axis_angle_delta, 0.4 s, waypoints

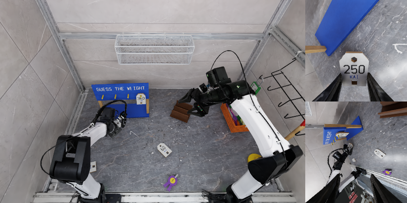R 330 -89 318, 23 67 -70, -32 -63 -71, 64. L 374 292 51, 47 7 -88, -57 -74 -37, 51. Camera -121 65 891, 64 -1 -77, -1 -100 1

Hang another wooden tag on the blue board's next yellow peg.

right position: 0.0 0.0 0.0; rotation: -0.21 0.91 -0.37 0.2; gripper: 6.5
left position: 4.0 -3.0 4.0; rotation: -0.20 -0.92 0.34 25.4; gripper: 1.0
